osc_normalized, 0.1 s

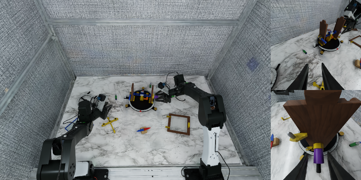R 463 -95 90, 11 83 -54, 99 -14 -1, 47. L 367 221 139, 76 -54 -37, -58 -82 0, 34. Camera -119 60 885, 63 0 -78, -1 -100 0

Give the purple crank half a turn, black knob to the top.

[-0.003, -0.020, 0.041, 0.003, -0.007, 0.008, -0.02, 0.000, 0.000, 0.000, 0.000, 0.000, 0.000, 0.28]
